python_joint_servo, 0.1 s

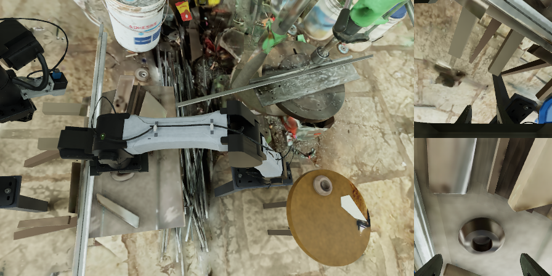R joints 84 132 111 -70 0 83, 45 42 46, 0 -1 -100, 2 -100 1, 91. L joints -42 79 64 -76 0 21, 161 253 136, 0 1 -100, -89 -46 0, 32. Camera -113 -1 747, 30 -27 -91, -10 -96 25
right.servo_j([1.469, 2.302, 1.941, -1.225, -0.003, 1.452])
right.gripper.move(0.091)
left.servo_j([-0.734, 1.373, 1.119, -1.325, -0.002, 0.362])
left.gripper.move(0.032)

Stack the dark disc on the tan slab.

right.servo_j([1.470, 2.279, 1.830, -1.143, -0.003, 1.454])
right.gripper.move(0.092)
